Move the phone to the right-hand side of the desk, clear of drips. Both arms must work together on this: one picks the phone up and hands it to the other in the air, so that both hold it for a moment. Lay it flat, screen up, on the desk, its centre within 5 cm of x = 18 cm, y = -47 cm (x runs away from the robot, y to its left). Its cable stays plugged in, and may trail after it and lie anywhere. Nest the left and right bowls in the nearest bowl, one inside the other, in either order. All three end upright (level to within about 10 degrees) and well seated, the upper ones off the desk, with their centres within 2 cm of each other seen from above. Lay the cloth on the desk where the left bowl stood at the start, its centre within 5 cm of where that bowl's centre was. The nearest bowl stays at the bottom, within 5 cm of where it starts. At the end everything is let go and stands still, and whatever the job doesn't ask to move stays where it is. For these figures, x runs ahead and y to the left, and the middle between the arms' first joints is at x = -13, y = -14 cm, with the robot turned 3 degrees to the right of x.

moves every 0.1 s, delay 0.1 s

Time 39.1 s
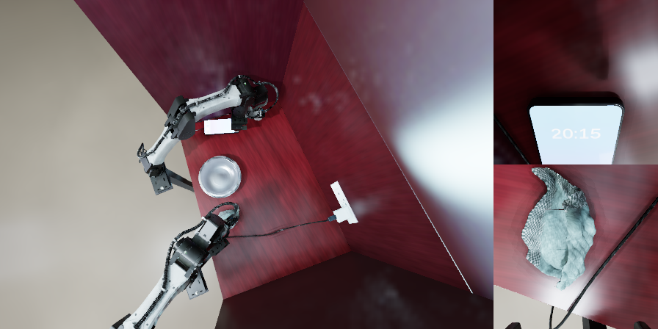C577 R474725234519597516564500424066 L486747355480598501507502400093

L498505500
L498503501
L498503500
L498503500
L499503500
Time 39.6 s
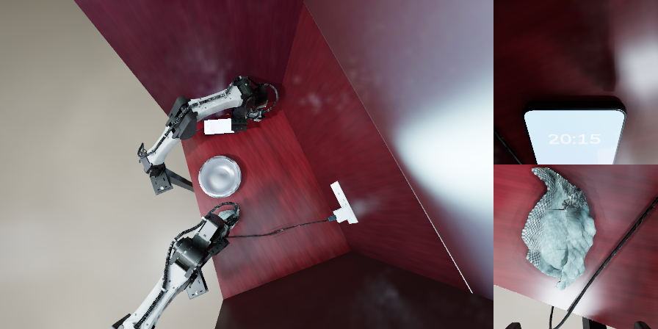C577 R474725234519597516564500424066 L486748355478598500508502400093

hold
L502500501
L502500501
L502500502
L502500501
L502500501
L502500501
L502500501
L502500501
L502500501
L502500501
hold
L503507502502500500500
L503514503504500500500
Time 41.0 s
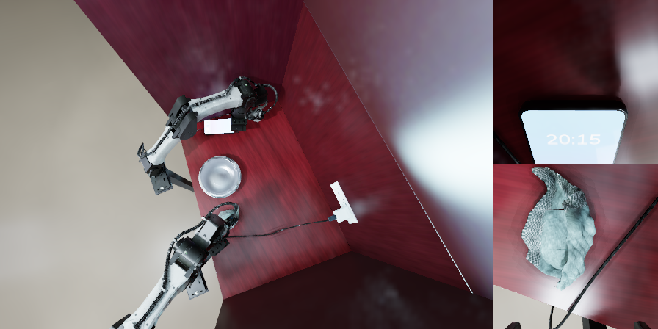C577 R474725234519597516564500424066 L485749355478597500508502400093

L502514503504500500500
L499516502503501501500
L499513502
L498511501
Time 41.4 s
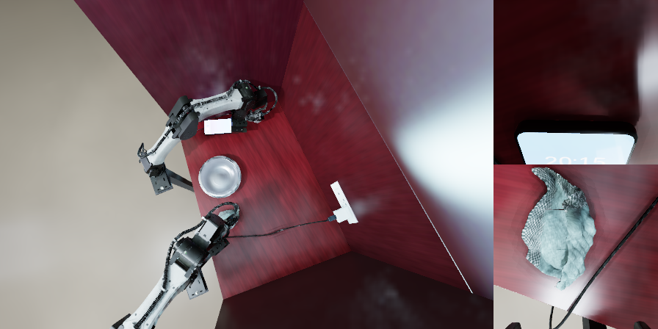C577 R474725234519597516564500424066 L485754355478597501509504400093

L498509501
L497507500
L497506500
L496504500
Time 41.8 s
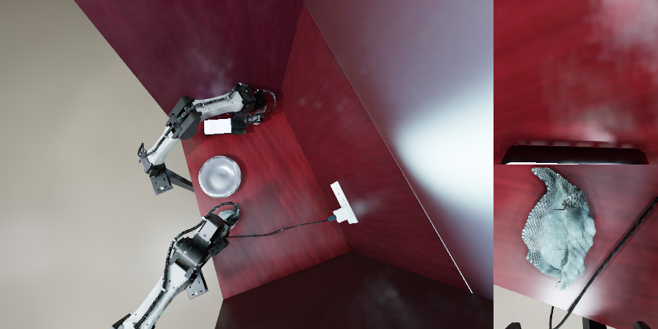C577 R474725234519597516564500424066 L484758355477597502509504401093

L497501500501501500491
L498501500501501500491
L498501501501501501495
L498501502
